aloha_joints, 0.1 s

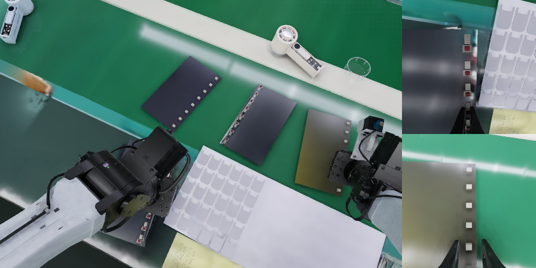R joints -24 91 34 2 -6 -9, 326 -353 18, 56 -13 -82, -22 -97 0, 28. L joints -39 82 53 -51 -3 -24, 216 67 80, 17 -7 -98, -26 -97 3, 8. Camera 98 -30 699, 37 2 -93, 5 -100 0
[-0.673, 1.426, 0.928, -0.893, -0.048, -0.421, 0.08, -0.411, 1.595, 0.596, 0.033, -0.107, -0.160, 0.29]

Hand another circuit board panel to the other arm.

[-0.676, 1.428, 0.931, -0.893, -0.048, -0.423, 0.00, -0.412, 1.595, 0.596, 0.034, -0.108, -0.161, 0.24]
